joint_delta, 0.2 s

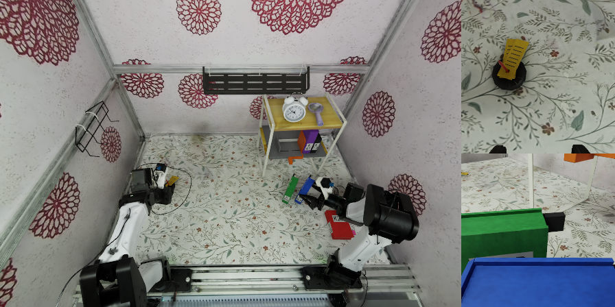R joints -24 102 26 36 -70 -38, 330 -281 78, 63 75 -23, 77 -64 1, 77. L joints 10 66 42 -31 12 15, 300 325 135, 60 -10 -79, -16 -99 0, 45. Camera -122 64 880, 64 -1 -77, -2 -100 0

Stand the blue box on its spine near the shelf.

R500514502496506501491 L500500500500500500499
